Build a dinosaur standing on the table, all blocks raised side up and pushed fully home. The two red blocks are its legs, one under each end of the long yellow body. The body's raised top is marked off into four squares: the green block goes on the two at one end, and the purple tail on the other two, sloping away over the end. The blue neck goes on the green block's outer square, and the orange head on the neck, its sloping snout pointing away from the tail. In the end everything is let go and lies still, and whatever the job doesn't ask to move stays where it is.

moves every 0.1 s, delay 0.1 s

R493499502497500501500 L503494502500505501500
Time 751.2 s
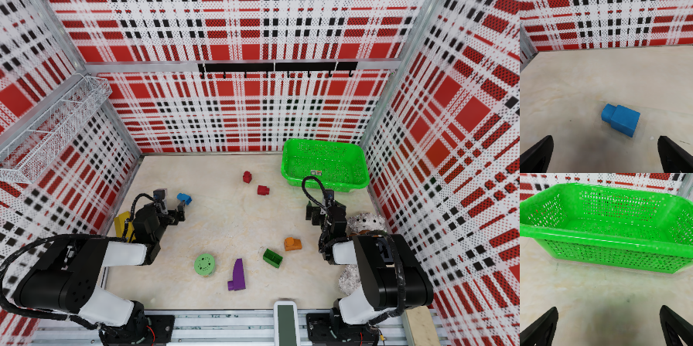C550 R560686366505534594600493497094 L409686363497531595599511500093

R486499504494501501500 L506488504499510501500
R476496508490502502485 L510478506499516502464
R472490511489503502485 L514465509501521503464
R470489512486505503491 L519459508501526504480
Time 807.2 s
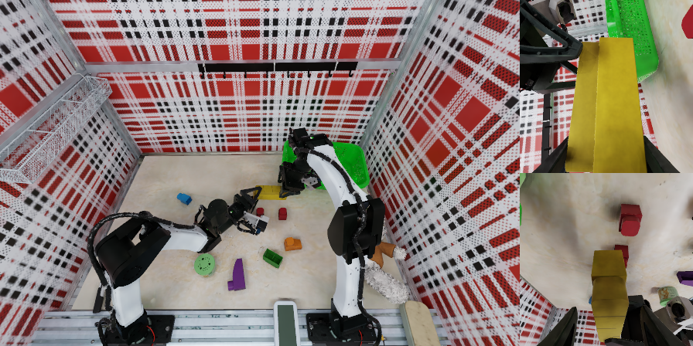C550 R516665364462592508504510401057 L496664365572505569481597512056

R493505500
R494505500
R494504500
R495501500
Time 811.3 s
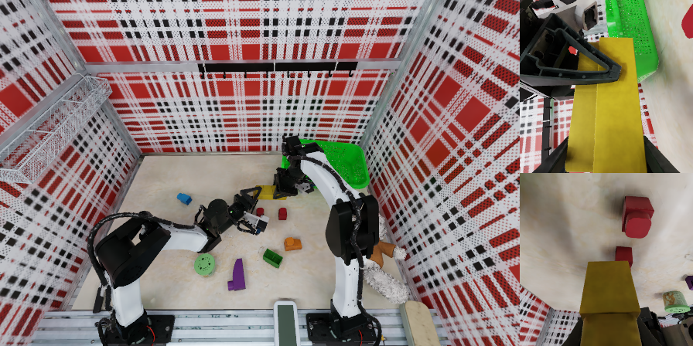C550 R511673364460591508504511401030 L496664365572505569481597512056

L500500500500500500516
hold
hold
hold
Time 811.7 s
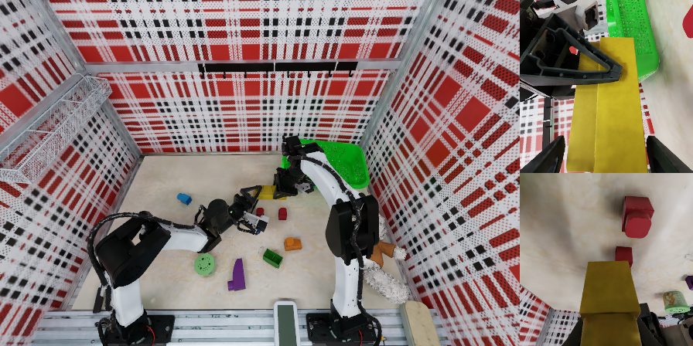C550 R511673364460591508504511401030 L496664365572505569481597513072

L496501496
L492500491
L483500483
L477498476
R506493491500500498490 L469491469
R512488480499501496490 L465491466
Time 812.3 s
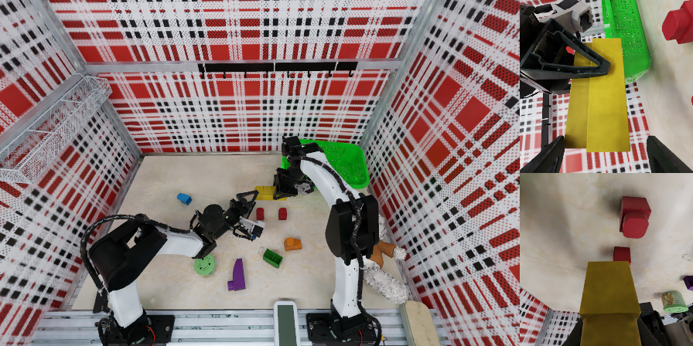C550 R511673364460592507504510401030 L492667360572507569480597511072

R516485486498502494490 L474489477502500498500
R519486496496502492490 L487487488503500497500
R511499516495502491490 L496488498503500497500
R505513529494503490490 L496493499
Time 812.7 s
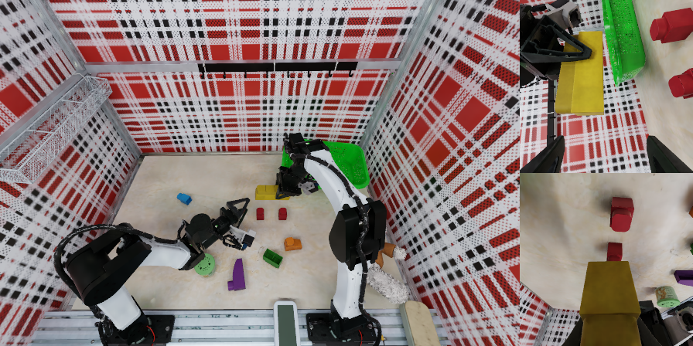C550 R513665361462592509504511401030 L485665352572506569481597512072

R500531530491503489490 L496495499
R498539526489503489490 L496496499
R499539515490503490490 L496497499
R498537506492502491490 L497497499
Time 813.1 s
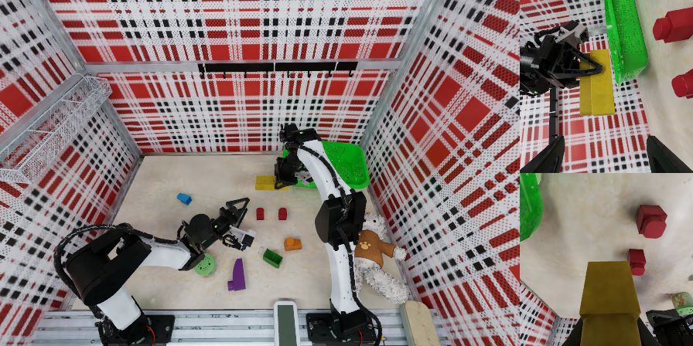C550 R513669373469595508501509400030 L485665352572505569481597512072

R500534494493501493490 L498496500
R500531492494501494490 L499498500
R501529493495501496490
R500517498
